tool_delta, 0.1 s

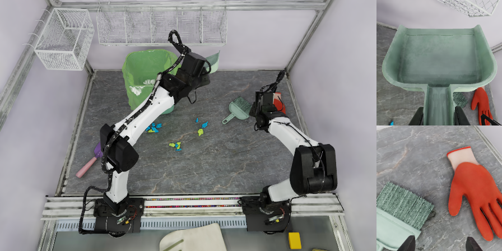R 350 814 534, 31 68 66, 91 -1 -41, 50. L 59 646 577, 36 59 73, 87 -50 -2, 26. Camera 935, 1 88 48, 100 -1 0

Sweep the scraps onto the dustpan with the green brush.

R500500500500500500499 L476491540505503514474
